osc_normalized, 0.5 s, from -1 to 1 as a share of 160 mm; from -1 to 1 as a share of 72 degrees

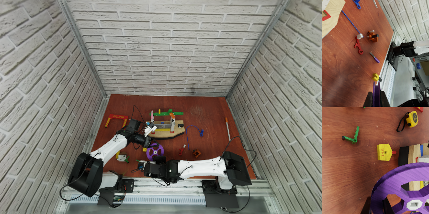R 118 81 113, 55 32 -77, 83 -7 56, 15. L 202 71 154, -9 -90 -43, -55 -31 78, 10. Camera -107 56 915, 62 -1 -79, 1 -100 2

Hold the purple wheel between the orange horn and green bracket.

[-0.038, -0.056, 0.033, -0.018, 0.008, -0.007, 0.35, 0.000, 0.000, 0.000, 0.002, -0.001, 0.001, 1.00]
